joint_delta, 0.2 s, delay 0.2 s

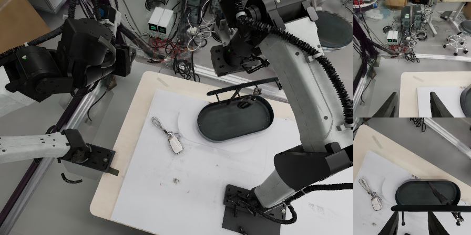R joints 36 105 119 -89 3 7, 309 -94 255, 24 12 -96, 48 -87 1, 40. L joints -40 58 63 -44 -28 -27, 275 179 280, 83 -9 -56, -5 -100 9, 43. Camera -32 -50 704, 35 9 -93, 26 -96 0

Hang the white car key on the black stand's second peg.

R568580560478522530499 L651535610392623621501
